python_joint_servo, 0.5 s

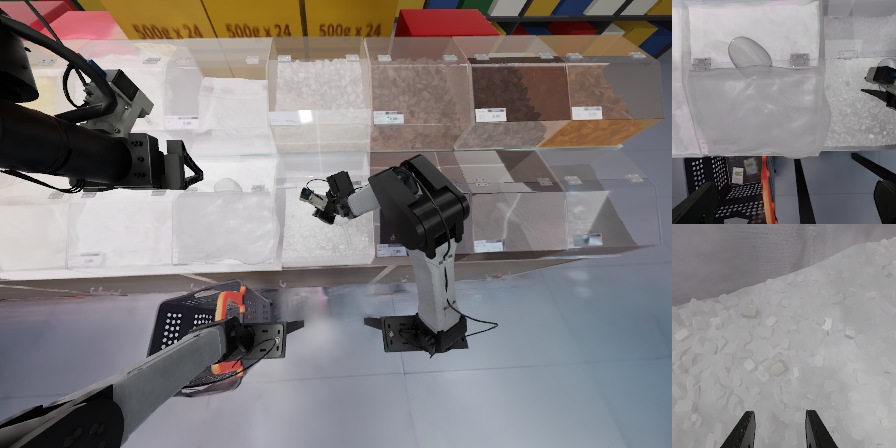R joints 27 132 67 11 -25 -38, 407 54 -52, 30 62 -73, 94 -33 10, 32. L joints 12 77 98 -83 6 11, 277 270 315, 48 -1 -88, -1 -100 0, 92. Camera 52 -1 570, 43 -3 -90, -4 -100 1
right.servo_j([0.470, 2.299, 1.173, 0.198, -0.434, -0.668])
right.gripper.move(0.032)
left.servo_j([0.216, 1.341, 1.706, -1.451, 0.112, 0.195])
left.gripper.move(0.092)

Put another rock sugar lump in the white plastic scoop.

right.servo_j([0.473, 2.307, 1.174, 0.203, -0.440, -0.667])
right.gripper.move(0.033)
